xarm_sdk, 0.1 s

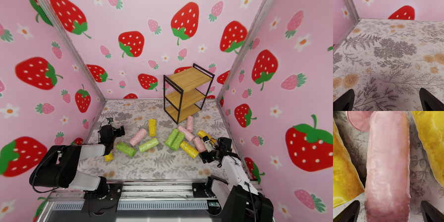R 202 -325 37, 41 18 -89, 37 -93 -1, 83. L 383 323 84, 86 18 -48, 17 -98 -5, 94. Camera -52 -56 799, 64 0 -77, -1 -100 0
right.set_servo_cartesian([202.5, -325.2, 36.8, -179.3, -26.7, 21.6])
right.set_gripper_position(757)
left.set_servo_cartesian([382.9, 323.5, 83.8, -173.9, -61.4, 4.6])
left.set_gripper_position(850)

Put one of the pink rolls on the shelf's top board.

right.set_servo_cartesian([204.7, -325.0, 26.7, -179.6, -27.1, 21.2])
right.set_gripper_position(724)
